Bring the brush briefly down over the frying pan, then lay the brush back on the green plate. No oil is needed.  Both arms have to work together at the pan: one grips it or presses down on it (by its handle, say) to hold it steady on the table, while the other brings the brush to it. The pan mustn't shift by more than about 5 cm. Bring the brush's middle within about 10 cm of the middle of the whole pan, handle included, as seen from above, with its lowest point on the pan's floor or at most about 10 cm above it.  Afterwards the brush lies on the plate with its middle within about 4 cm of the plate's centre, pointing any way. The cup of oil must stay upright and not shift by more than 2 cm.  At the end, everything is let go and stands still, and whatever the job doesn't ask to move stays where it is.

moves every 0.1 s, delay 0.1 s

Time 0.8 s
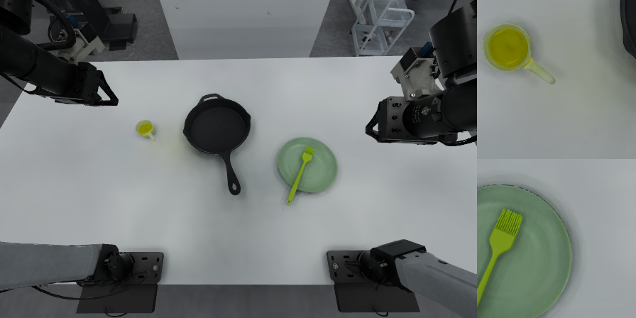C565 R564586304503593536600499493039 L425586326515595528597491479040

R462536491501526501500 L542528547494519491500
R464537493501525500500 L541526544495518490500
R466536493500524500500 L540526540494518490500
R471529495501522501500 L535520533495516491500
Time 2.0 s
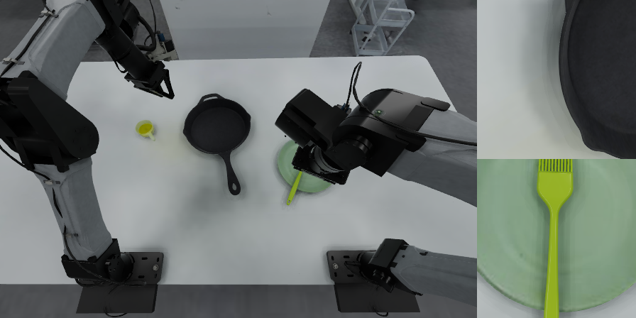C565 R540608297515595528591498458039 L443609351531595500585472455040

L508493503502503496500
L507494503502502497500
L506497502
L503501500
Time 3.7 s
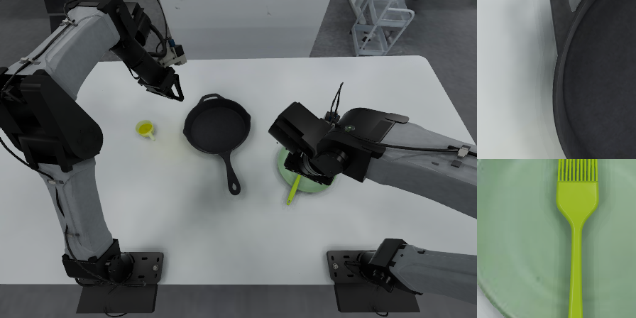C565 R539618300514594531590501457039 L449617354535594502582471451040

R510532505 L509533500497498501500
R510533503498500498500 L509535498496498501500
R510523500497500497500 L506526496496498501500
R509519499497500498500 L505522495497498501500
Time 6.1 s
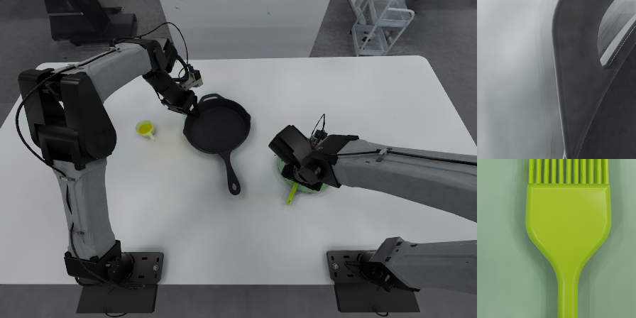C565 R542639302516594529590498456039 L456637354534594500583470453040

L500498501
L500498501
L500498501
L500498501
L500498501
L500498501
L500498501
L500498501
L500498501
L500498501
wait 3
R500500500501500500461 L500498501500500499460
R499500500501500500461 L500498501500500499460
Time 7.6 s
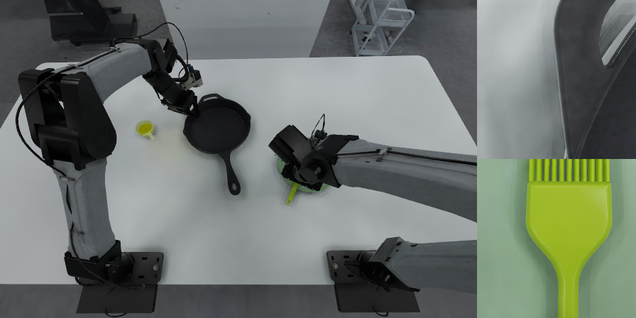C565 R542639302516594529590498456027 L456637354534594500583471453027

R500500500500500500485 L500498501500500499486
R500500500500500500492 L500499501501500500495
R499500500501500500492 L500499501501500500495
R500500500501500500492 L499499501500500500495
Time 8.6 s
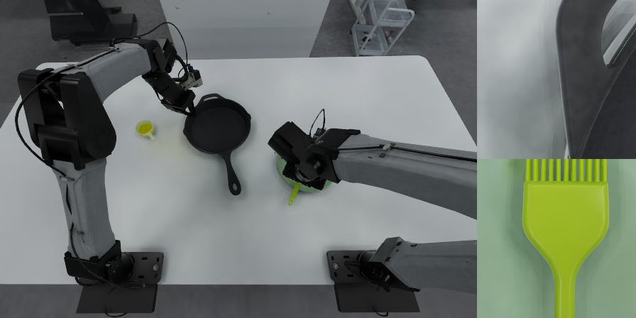C565 R543635301520595525590492457009 L456637354535594500583469453006

R455442530501490507492
R440460535498484508492
R430482535493479506492
R428495529489476504492
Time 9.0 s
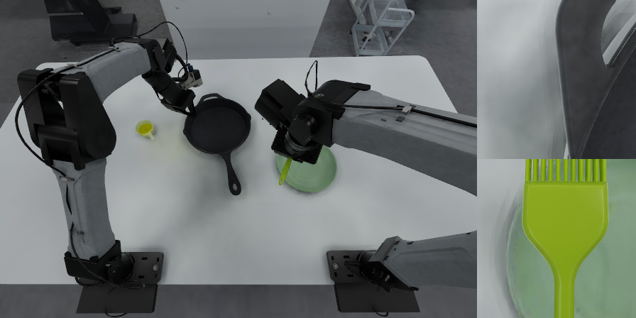C565 R530618312514596526593497463009 L456637354535594500583469453006

R426496529489476505492
R425493529490476506492
R426497528490475507492
R428503527490474507492
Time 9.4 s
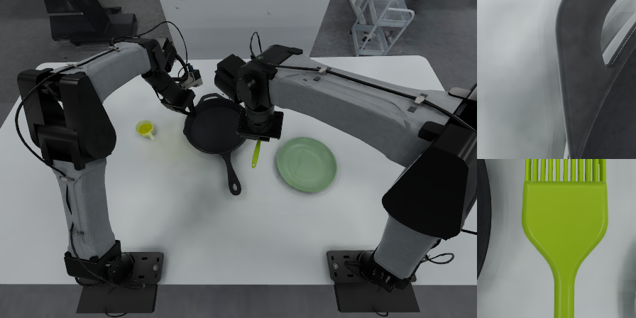C565 R508618322508599515599494485009 L456637354535594500583469453006

R445516518493480506492
R461528510496487505492
R478526499497492503492
R484520499499495503492
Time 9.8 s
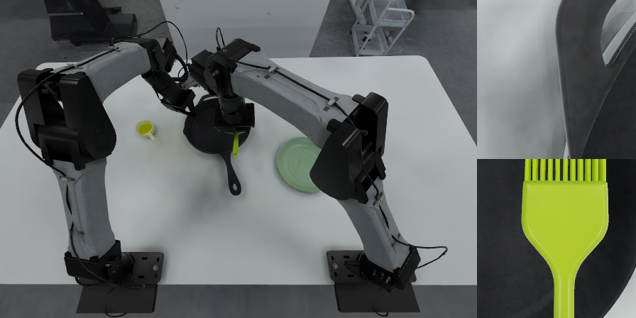C565 R494625329504600508600496501009 L456637354535594500583469453006

R489510496500496503492
R494508492498497501492
R496503491498498500492
R494498493
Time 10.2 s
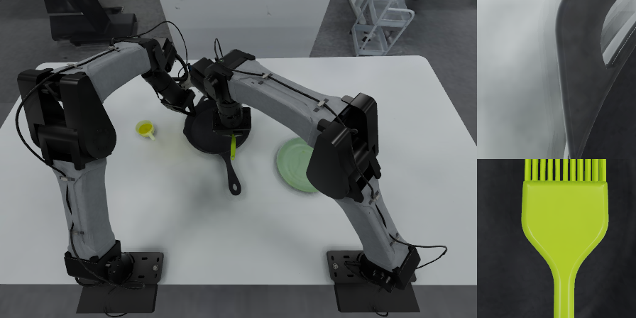C565 R492629330502600508600498503009 L456637354535594500583469453006

R494498493
R494498494
R495498494
R497498496
R499498499
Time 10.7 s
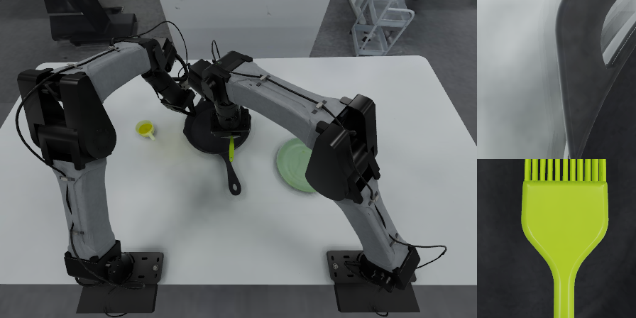C565 R490629328501600508600499504009 L456636354535594500583469453006

hold
hold
R499498501
R500498501
R500498501
R500498501
R500498501
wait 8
R500486500
R502473500
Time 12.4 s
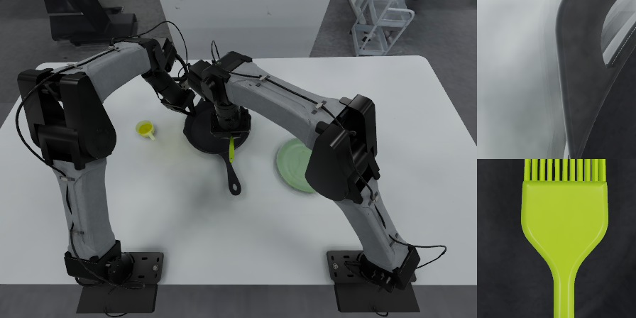C565 R491629328502600507600498505009 L456636354535594500583469453006

R517464496505500502492
R533464492508500503492
R556475481509500500492 L500501500500500500535
R568483480512500499492 L500500500500500500535
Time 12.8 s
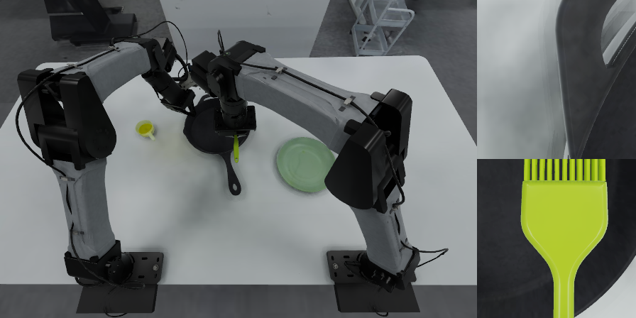C565 R496620324499599510600501506009 L456637355535594501583470453012

R577494480512501497492 L501500497499500500521
R580502478511500495492 L501501495
R579505478511500495492 L501501495
R577504478512500496492 L501501495
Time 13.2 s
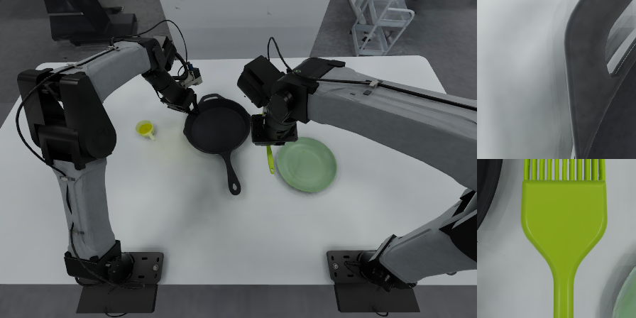C565 R521617316495597525600503506009 L456636356534594502583471453039

R574512478512500496492 L498495495
R570520479512499495492 L496488496
R552536484506499494492 L490469498
R535546488501498494492 L485450503503501499500
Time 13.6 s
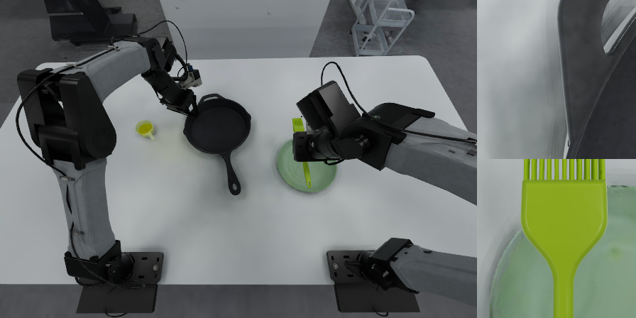C565 R540619311494592539600504505009 L455635353533594498584470454039

R519545493498498495492 L479438507505501498500
R513539493497499495492 L476432508507501498500
R508531495496500496492 L479439509507501498540
R508528494496501496492 L485451507507502498540
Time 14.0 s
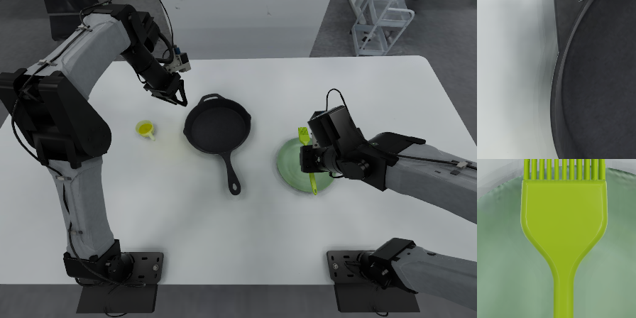C565 R545629310495591542600503507009 L449617353533594498584470455050

R508523494496501497492 L492476506504502499531
R507520495497501497492 L496496503501502499513
R507518495496501497492 L498506502499502499506
R507517495496502497492 L498505500
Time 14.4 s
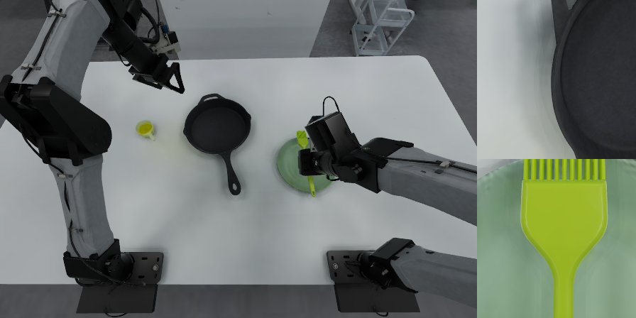C565 R545633310495591542600502508009 L447607355533594503584472453091

R507515495497502497492 L498502500
R507514495497502497492 L497501500
R507513495497501497492 L498501500
R507512495497501497492
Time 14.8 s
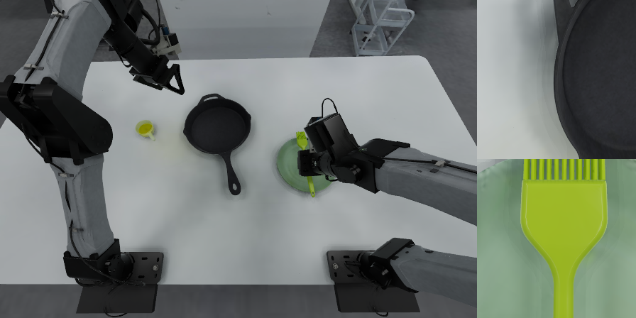C565 R545634310495591541600502508009 L446608355533594502583472452091

R507512495497501497492
R507512495497502497492
R507510496497502498492
R505505499
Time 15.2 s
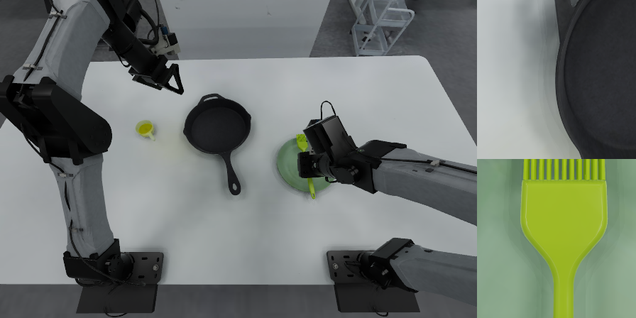C565 R546636308496592539600501508009 L446608355534594502583471452091

R503502500
hold
hold
hold
R500500500500500500530
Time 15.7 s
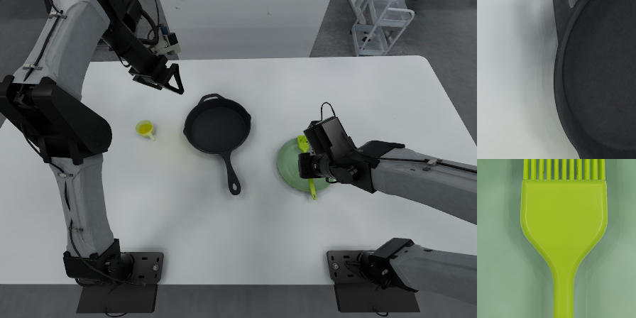C565 R547637308497592539600500507009 L446608355534594502583471452091

R500500500500500500530
R500500500500500500521
hold
hold
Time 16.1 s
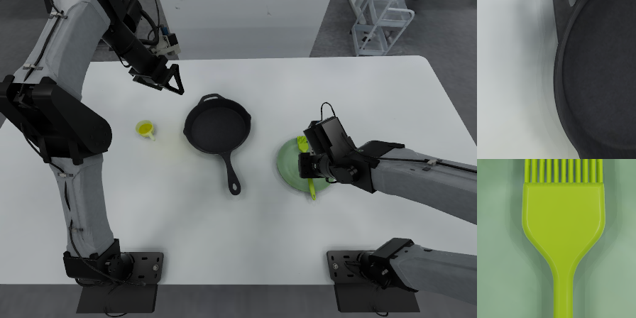C565 R547637308498592539600500507037 L446608355534594502583471452091

hold
R500486499
R500471498
R498446500
R492422511508500504500
R490412512509500505540
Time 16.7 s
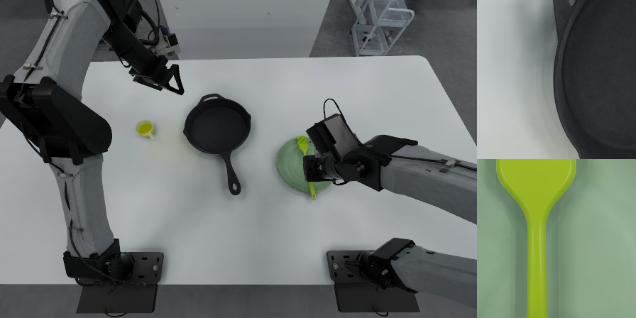C565 R550631304502595532600496507037 L446608355534594501583470452091

R491413509508500504540
R492439508507500504535
R492464508507500504516
R494483503504500503508
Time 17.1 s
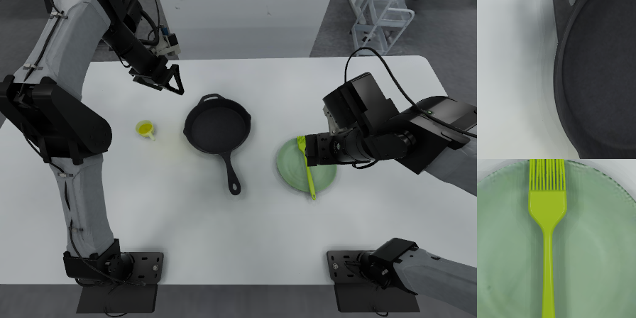C565 R549610306500593536600498506087 L446608355534594501583470452091

R495487502503500502500
R495486502504500502500
R495486502504500502500
R495487502503499502500
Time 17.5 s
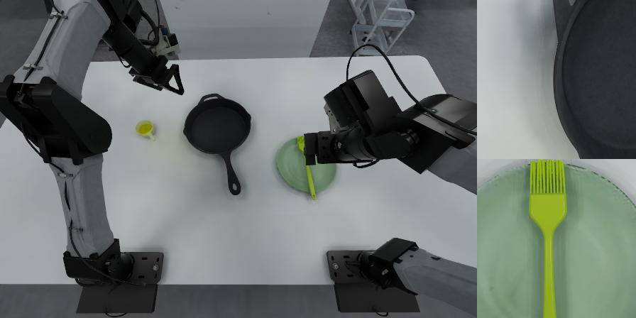C565 R549609306500593536600498505091 L446608355534594501583470452091

R496490502503499502500
R498495501
hold
hold
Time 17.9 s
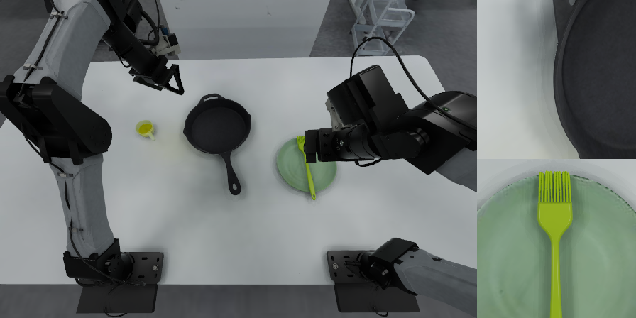C565 R548606306498592539600499506091 L446608355534594501583470452091

hold
hold
hold
hold
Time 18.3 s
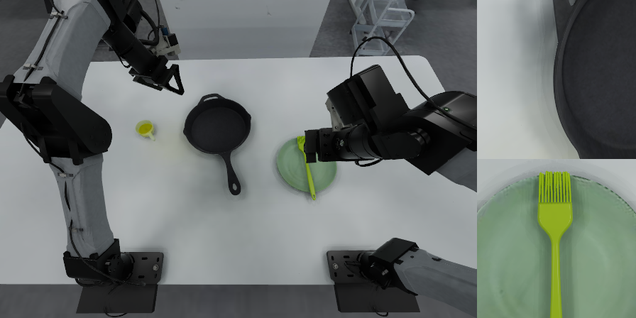C565 R548606306498592539600499506091 L446608355534594501583470452091

hold
hold
hold
hold
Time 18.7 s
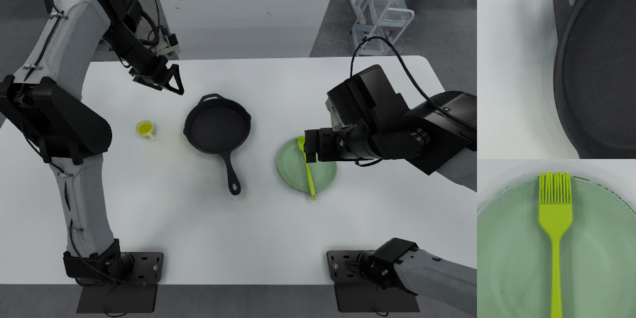C565 R548606307498592539600499506091 L446608355534594501583470452091

hold
hold
hold
hold
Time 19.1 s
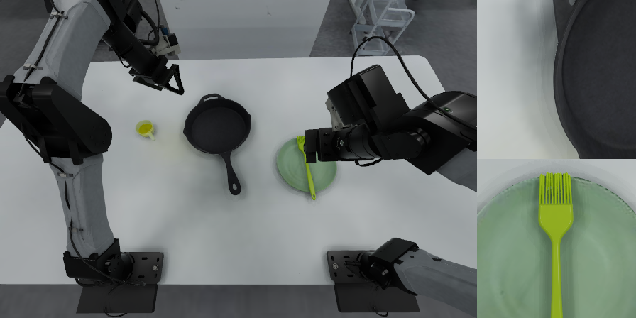C565 R548606307498592539600500506091 L446608355534594501583470452091

done
